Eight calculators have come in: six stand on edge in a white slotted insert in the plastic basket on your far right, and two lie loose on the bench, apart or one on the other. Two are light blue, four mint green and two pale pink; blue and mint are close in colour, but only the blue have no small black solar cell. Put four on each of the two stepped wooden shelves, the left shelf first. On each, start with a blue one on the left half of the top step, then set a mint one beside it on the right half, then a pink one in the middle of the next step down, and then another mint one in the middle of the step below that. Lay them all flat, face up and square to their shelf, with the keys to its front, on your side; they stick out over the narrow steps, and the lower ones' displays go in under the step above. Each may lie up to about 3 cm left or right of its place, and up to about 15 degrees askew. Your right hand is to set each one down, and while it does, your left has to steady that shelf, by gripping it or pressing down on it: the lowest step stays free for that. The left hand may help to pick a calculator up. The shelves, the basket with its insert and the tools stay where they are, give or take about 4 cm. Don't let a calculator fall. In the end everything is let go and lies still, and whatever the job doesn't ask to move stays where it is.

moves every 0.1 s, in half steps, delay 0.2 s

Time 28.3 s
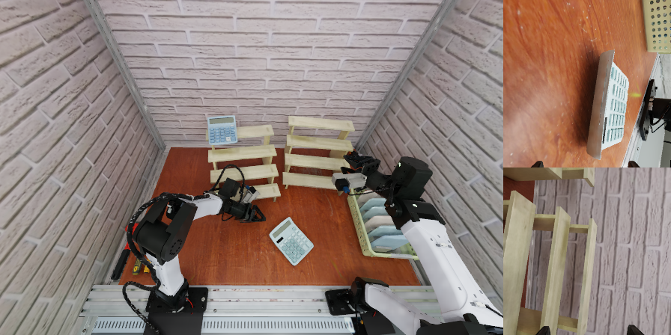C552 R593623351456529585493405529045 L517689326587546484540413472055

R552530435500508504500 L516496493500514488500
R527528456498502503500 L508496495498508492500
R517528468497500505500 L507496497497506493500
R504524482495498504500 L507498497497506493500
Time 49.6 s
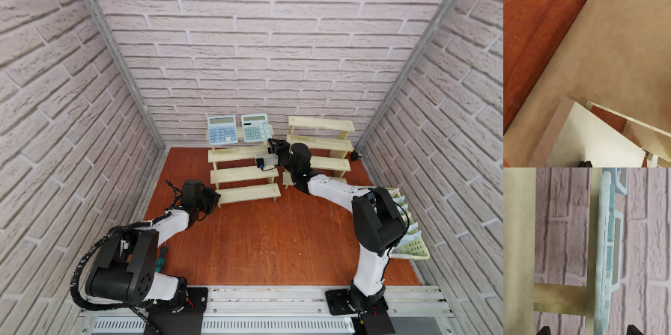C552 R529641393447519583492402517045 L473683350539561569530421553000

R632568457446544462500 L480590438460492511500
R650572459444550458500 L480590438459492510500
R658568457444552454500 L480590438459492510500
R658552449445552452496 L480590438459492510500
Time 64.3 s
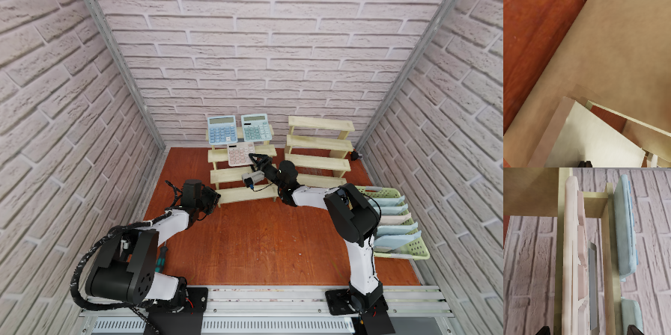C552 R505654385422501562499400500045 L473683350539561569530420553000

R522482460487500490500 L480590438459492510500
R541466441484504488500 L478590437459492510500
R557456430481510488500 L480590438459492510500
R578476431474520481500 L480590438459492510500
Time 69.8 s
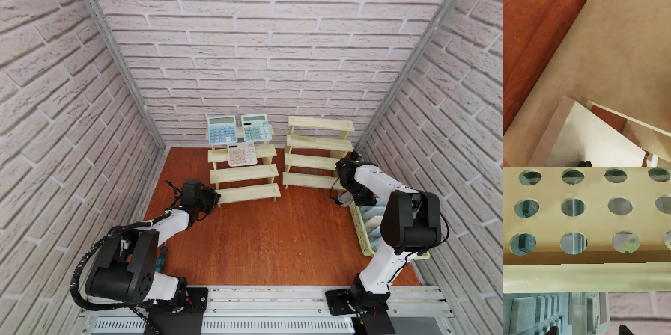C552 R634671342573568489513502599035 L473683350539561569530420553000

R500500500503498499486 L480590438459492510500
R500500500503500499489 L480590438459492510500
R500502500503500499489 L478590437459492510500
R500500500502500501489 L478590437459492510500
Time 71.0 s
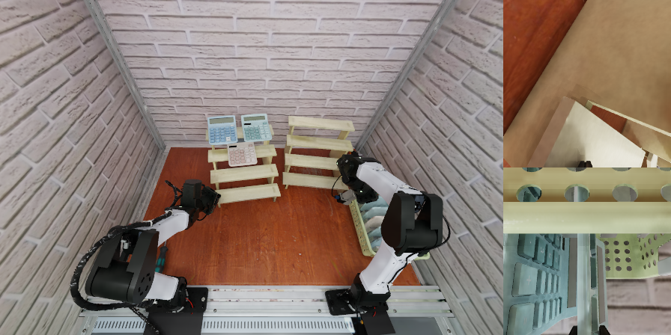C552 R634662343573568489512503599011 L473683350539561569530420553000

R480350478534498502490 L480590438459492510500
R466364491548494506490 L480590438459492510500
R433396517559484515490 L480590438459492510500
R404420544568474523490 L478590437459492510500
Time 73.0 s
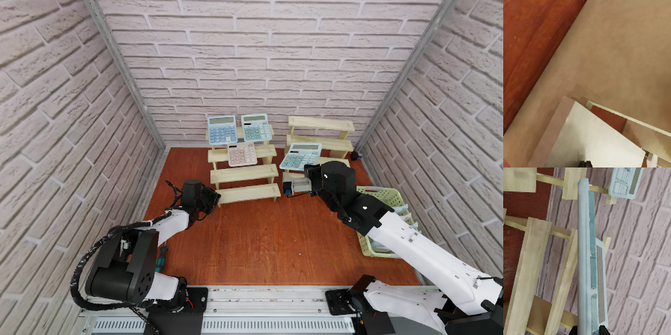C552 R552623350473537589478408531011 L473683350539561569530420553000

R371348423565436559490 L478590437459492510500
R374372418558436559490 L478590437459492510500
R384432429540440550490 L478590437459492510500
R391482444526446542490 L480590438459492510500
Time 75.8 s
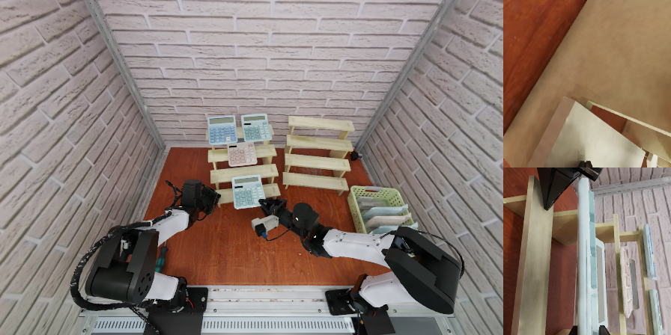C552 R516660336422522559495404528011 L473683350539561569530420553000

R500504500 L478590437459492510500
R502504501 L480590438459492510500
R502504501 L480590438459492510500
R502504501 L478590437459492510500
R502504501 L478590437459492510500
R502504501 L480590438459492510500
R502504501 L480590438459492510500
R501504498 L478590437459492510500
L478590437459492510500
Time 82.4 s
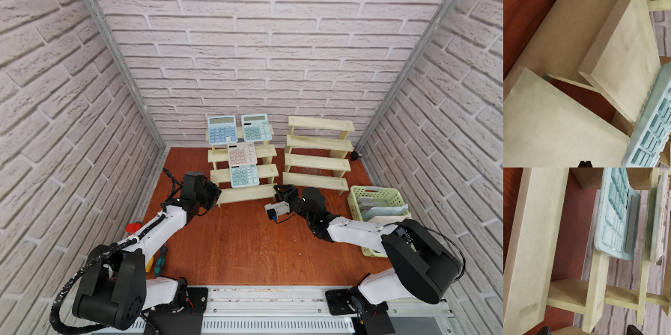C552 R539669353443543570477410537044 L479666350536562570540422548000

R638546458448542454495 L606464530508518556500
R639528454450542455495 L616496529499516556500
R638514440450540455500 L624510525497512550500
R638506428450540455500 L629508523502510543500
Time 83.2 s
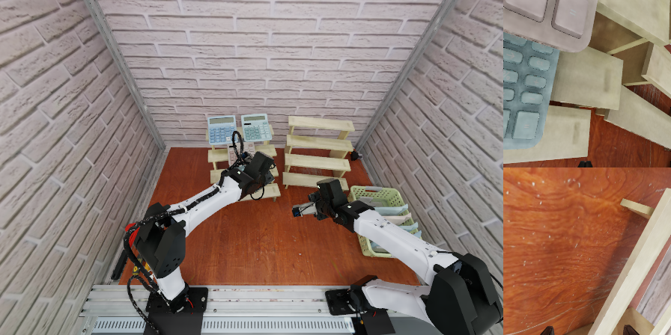C552 R578673341496585553472448581041 L526658359530569566579443524000

R639474374451546458495 L593550567519506526500
R639470367452546456495 L580560568519506526500
R632466365450546455500 L554554557517504522500
R626460368450544455500 L542542550517504518500
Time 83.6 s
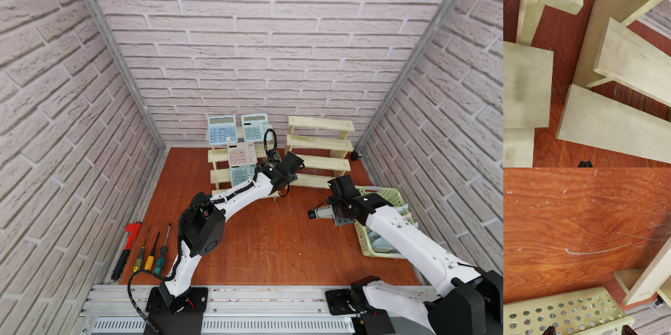C552 R597668327523592532485471594036 L545667369527568569586451515000

R611458381455538458500 L524522534513502513500
R598462391458532462500 L518504528513500506500
R572470410462524470500 L511490521512498503500
R554472428468518476500 L507488516511496502500
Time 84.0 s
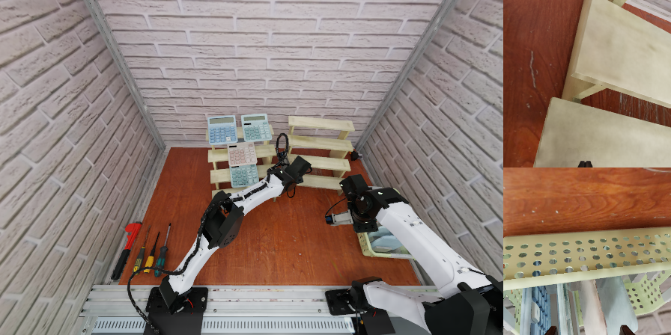C552 R613662314543590509502489599036 L551675374524567570590457510000

R535478447478512482500 L506488513509496501500
R526482457484508488500 L504492512507496500500
R517486466486504492500 L501496510507496500500
R513488471488502493500 L502498508504496500500
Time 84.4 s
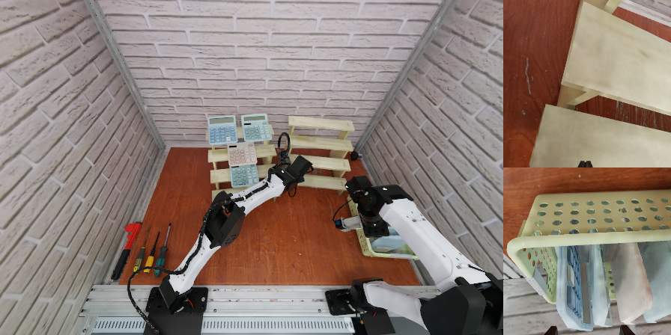C552 R618660308550586498509498600036 L551674375524566571590458508000

R510488473490502494500 L502496508504496500500
R509488475490502494500 L501498506
R509490475491502495500
R508492479491502495500
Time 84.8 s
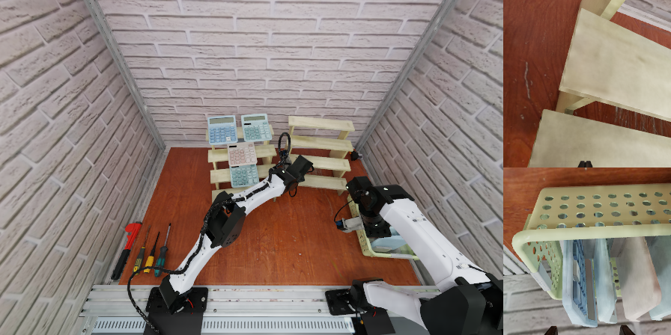C552 R619659307551586496510499600036 L551674376523565573590458509000

R505494484495500497500
R504496490
R501498494
hold
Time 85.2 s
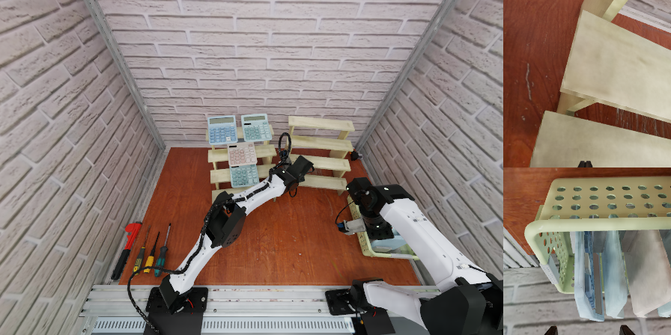C552 R620659305553584493510502599036 L551674376523564573590458509000

hold
hold
hold
hold
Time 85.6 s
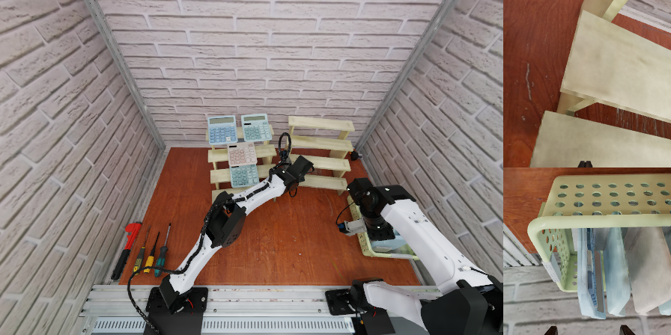C552 R620658304553584493510502599036 L551674376523564573590458509000

hold
R505508508502498501500
R509516515504494500500
R524532517504494500500
R536548518504492500500
R546556512503494499500
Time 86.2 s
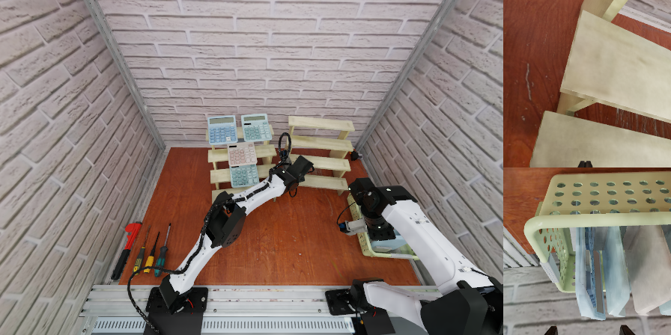C552 R622660305553585494510501599036 L551674376523564573590458509000

R548556511501494498500
R536544510501494498500
R527534510503494499500
R517522511503494499500
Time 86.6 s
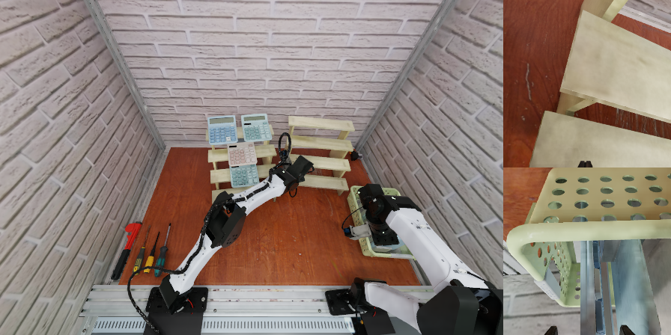C552 R629668303553585491512503599036 L551674376523564573590458509000

R511514509
R504508509
R502508508
R501506506501498498464
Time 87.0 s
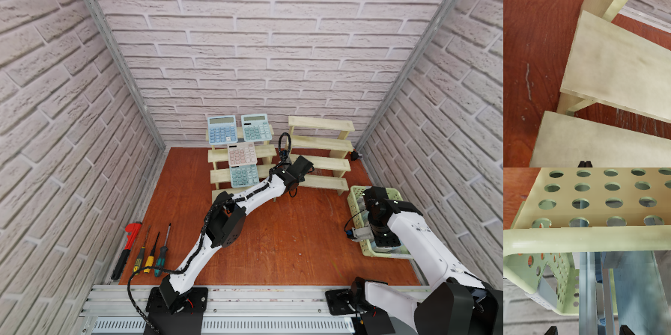C552 R631670303553585492511502599036 L551674376523564573590458509000

R501506506500498500464
R500506504500500500485
R500506504500500500486
R500506504500500500486
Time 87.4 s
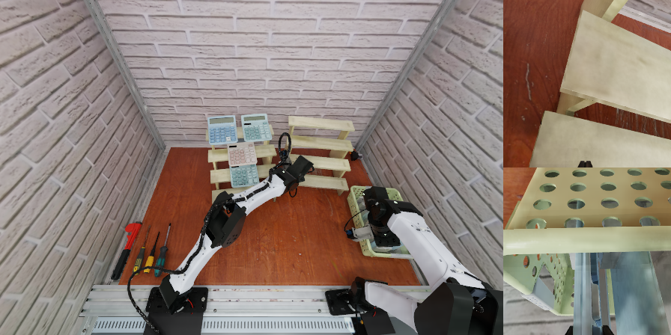C552 R631670303553584493510502599015 L551674376523564573590458509000

R498500499 L503500502502500497500
R497494493496500500490 L505502503
R495470490493500500490 L506518501503500495500
R492446486490500501490 L504536498
R494408487490500501490 L500554493
R492382486490500501490 L500550493499502502500
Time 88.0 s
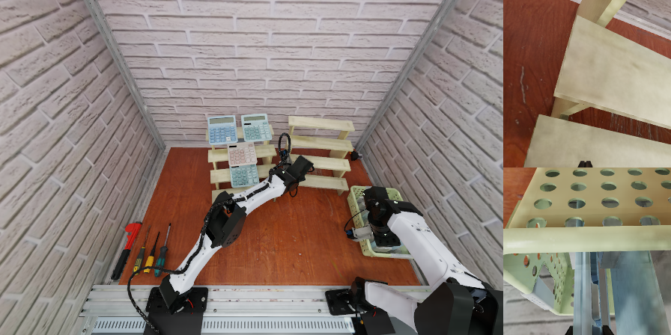C552 R631669303553585492510503599015 L552676377524563574589456509000

R492366490502500501490 L500542496
R492360490512500500490 L503536495499502502500
R482366506533496504490 L498542492495502504500
R475374522551490508490 L496548488493502507500
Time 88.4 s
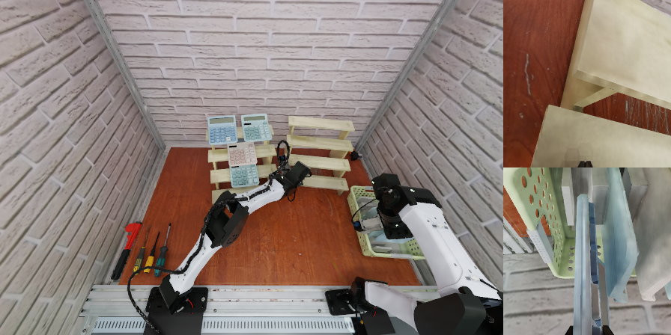C552 R632650305553585496510499599015 L551682376523563574589456509000

R455388557568482516490 L492560483489504510500
R442398586576474521490 L489568479487504513500
R425406618579466528490 L489572477485504512500
R415406638585462534490 L485582472482504517500
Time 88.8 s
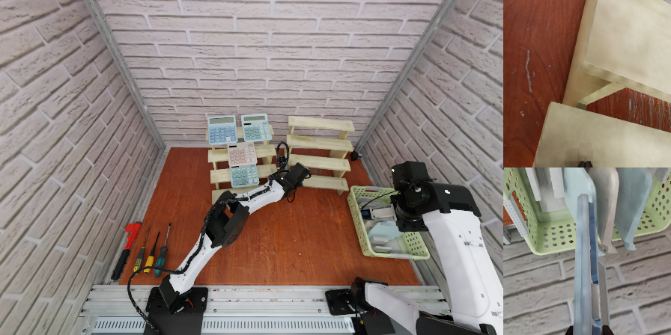C552 R627633310549585522506472596015 L551683376523563574590456509000

R406402649585458541490 L481592467478504520500
R401394653587456546490 L476602462475506522500
R398394658584452550490 L475610461474506524500
R396398664581450552490 L472616457473506525500
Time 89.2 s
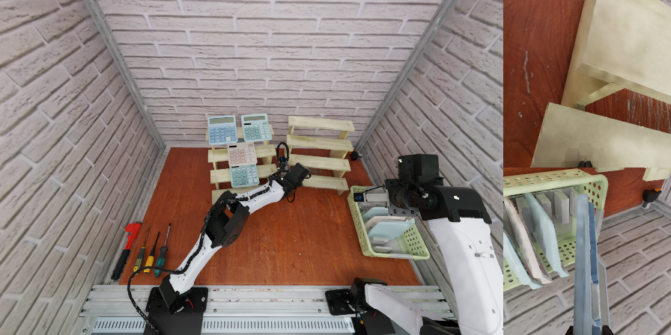C552 R617628327528580554498445583015 L551683376524563574589456509000

R400412669573446552490 L472616457473506525500
R404426667568442549490 L472618457473506525500
R411430659567438544490 L471618459473506525500
R414424651570434539490 L471618456473506525500
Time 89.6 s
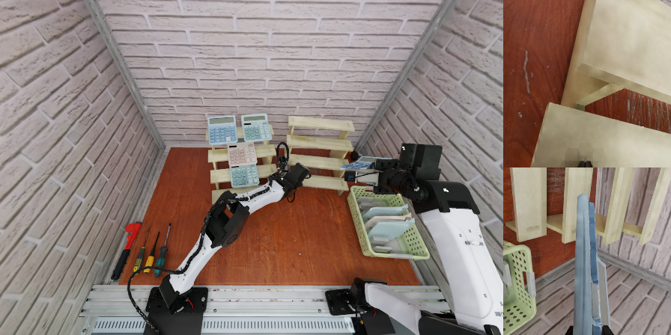C552 R605624350497566575498425566015 L551683376524563574589456509000

R408412641575430530490 L470618458473506525500
R404404629580428523490 L470618458472506527500
R396408612579426521490 L469618455472506527500
R393416596575424520490 L469618455472506527500
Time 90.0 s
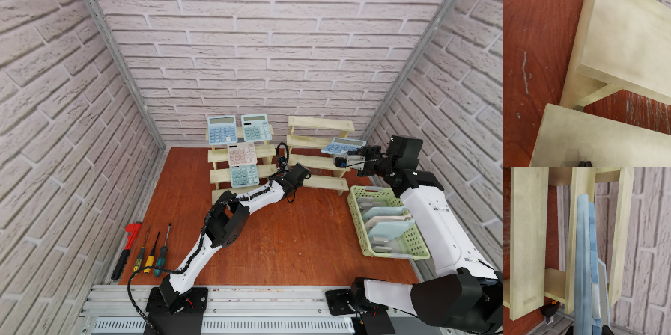C552 R595627372467548581497413550015 L552683376524562574589455509000

R400438575566428519490 L469618455472506527500
R406456557557430521490 L470614458472506527500
R421460533547440519490 L468614457472506527500
R433460517539448517490 L468614457472506527500
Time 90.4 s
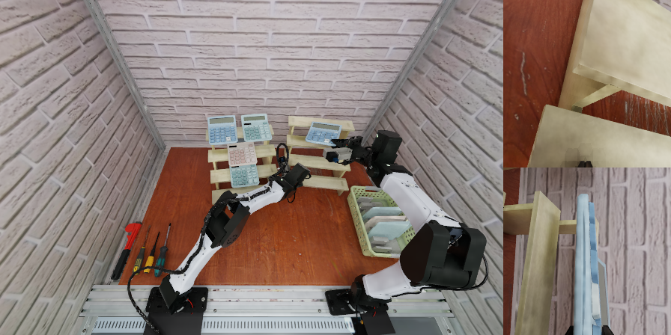C552 R585631388441528575496405532015 L552683376524562575589455508000

R449452503534460514490 L468614457472506527500
R459446498530470509490 L469614455469506528500
R467442496526478507490 L469614455469506528500
R473444495523482505490 L469614455469506528500
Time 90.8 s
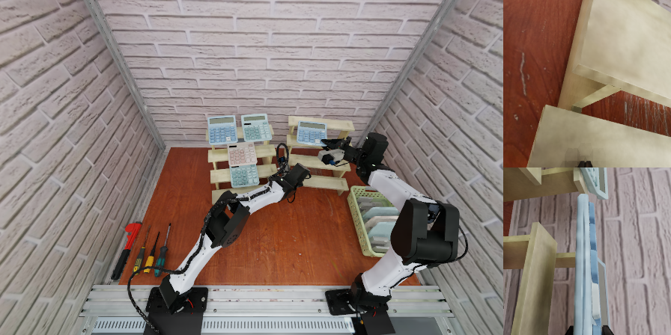C552 R580635392428518567498403525015 L552683376525561575589454508000

R477450495518484504490 L468614457469506528500
R477454495517486503490 L469614455469506528500
R479456496517488503490 L468614457469506528500
R480454497517488503490 L469614455469506528500
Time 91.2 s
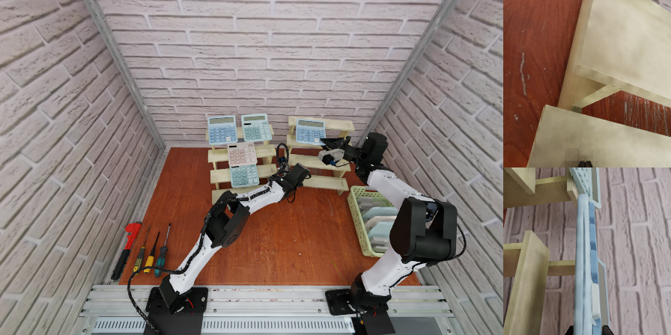C552 R579634392426516565498402522015 L552683376525561575589454508000

R482458498515490502490 L469614455470506529500
R487464499513492501490 L468614457470506529500
R493476500509496501490 L468614457469506528500
R499490502 L468614457469506528500
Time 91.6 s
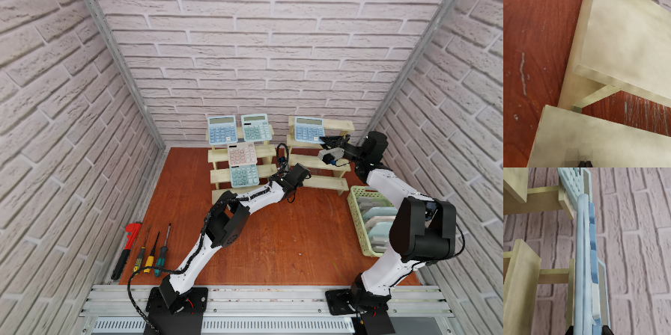C552 R576630392422511562499401516015 L552683376525561575589454508000

L469614455469506528500
R503504502 L469614455469506528500
R503504502 L469614455470506529500
R503504502 L469614455469506528500
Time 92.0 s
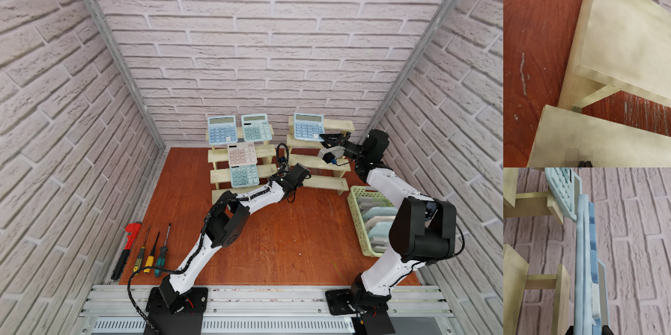C552 R576628392422510562499401514015 L552683376525561575589454508000

R502504501 L468614457469506528500
R502504501 L469614455469506528500
L468614457470506529500
R502502501 L469614455469506528500
R502504501 L469614455469506528500
L469614455469506528500
L468614457470506529500
R503508511 L468614457469506528500
R502514523 L469614455469506528500
R506526551 L468614457469506528500
R508532571 L468614457470506529500
R511534589506500499490 L469614455470506529500
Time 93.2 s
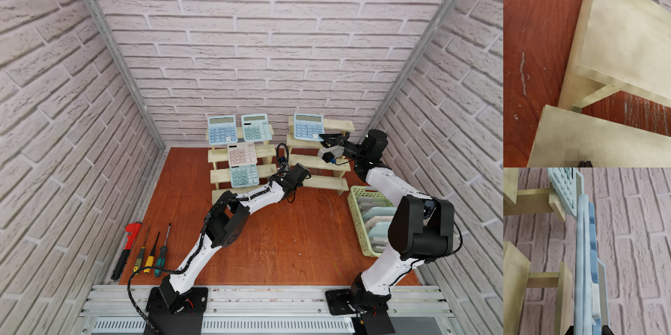C552 R576630395422510562499401515015 L552683376525561575589454508000

R512530594508500498490 L469614455469506528500
R513520590513500498490 L468614457469506528500
R512510583517500499490 L468614457469506528500
R509502565520500498490 L469614455469506528500
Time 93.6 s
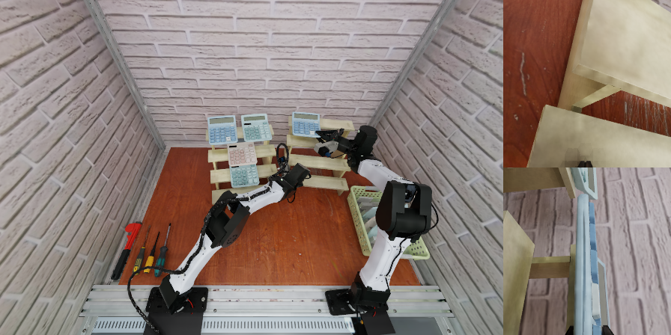C552 R578638411422510562499401515015 L552683376525561575589454508000

R509500550520500498490 L469614455469506528500
R509502531517500499490 L468614457469506528500
R506504520515500498490 L468614457469506528500
R505506510511500497490 L469614455469506528500
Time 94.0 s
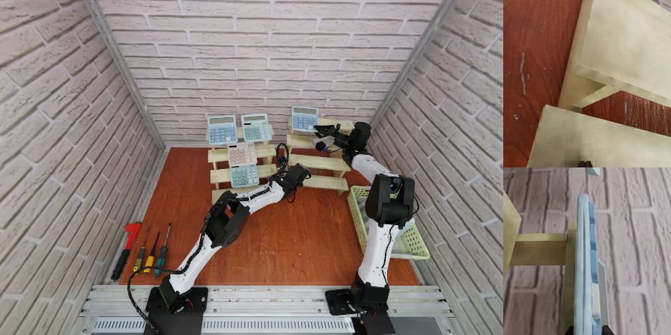C552 R579639421422506562498400507015 L552683376525561575589454508000

R506508506508500498490 L469614455469506528500
R505506503 L468614457470506529500
R505506503 L468614457470506529500
R504504500 L468614457469506528500
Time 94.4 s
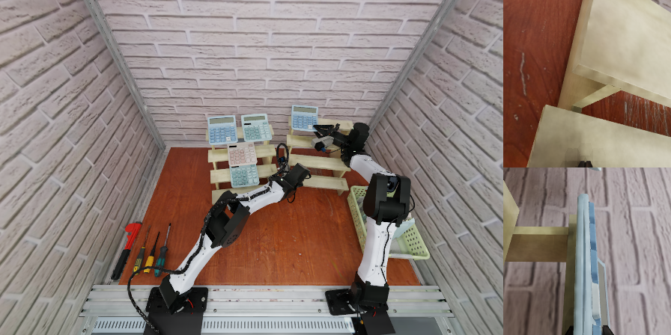C552 R579640422422504562498400504015 L552683376525561575589454508000

R504504500 L468614457469506528500
R504504500 L469614455469506528500
R504504500 L468614457470506529500
R504504500 L468614457470506529500
R504504500 L469614455469506528500
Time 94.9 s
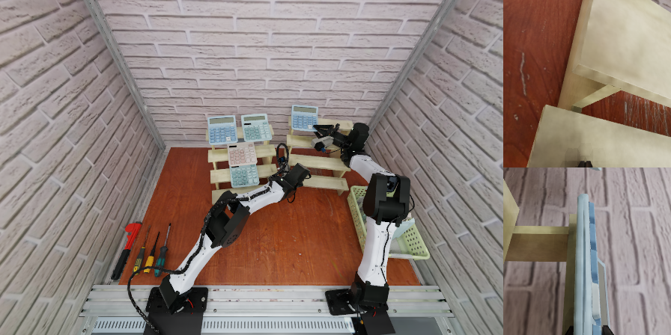C552 R579640422422504563498400503015 L552683376525561575589454508000

R503504499 L469614455469506528500
L469614455469506528500
L468614457469506528500
L468614457469506528500
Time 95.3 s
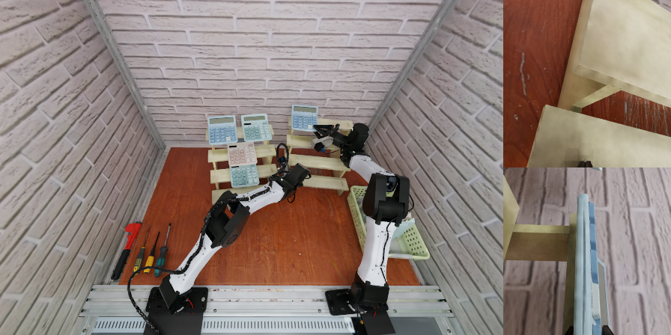C552 R579640422422503563497400501015 L552683376525561575589454508000

L468614457470506529500
L469614455469506528500
L469614455469506528500
L469614455469506528500
L468614457469506528500
L468614457470506529500
L469614455469506528500
L469614455469506528500
L468614457469506528500
L468614457469506528500
L469614455469506528500
R500502500497500501532 L468614457470506529500
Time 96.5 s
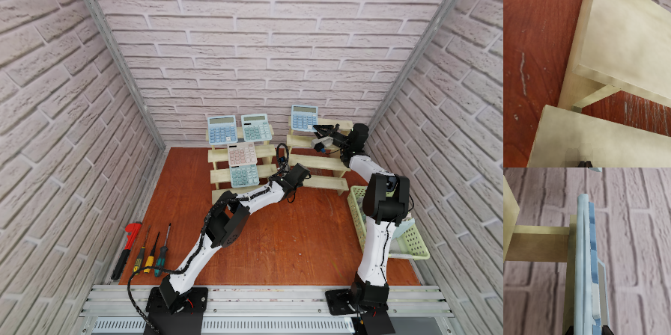C552 R579640422422503562497400501015 L552683376525561575589454508000

R500504500497500501532 L468614457469506528500
R500504500497500501524 L469614455469506528500
R500504500 L469614455469506528500
R500506500 L468614457469506528500
R500506500 L468614457470506529500
